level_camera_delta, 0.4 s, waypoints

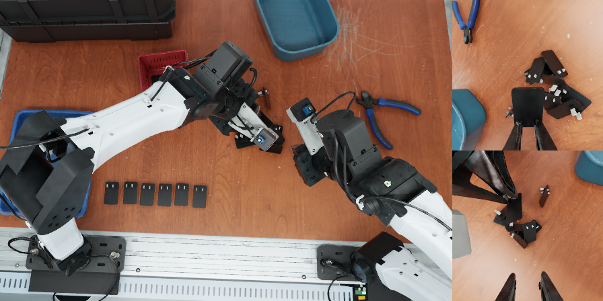R 159 723 206, -32 82 48, 84 0 55, 26. L 70 762 285, 58 81 11, -59 51 -63, 14. Camera 855, 2 96 26, 100 -2 0

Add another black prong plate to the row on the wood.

R500500501500500500499 L467516442514527535493
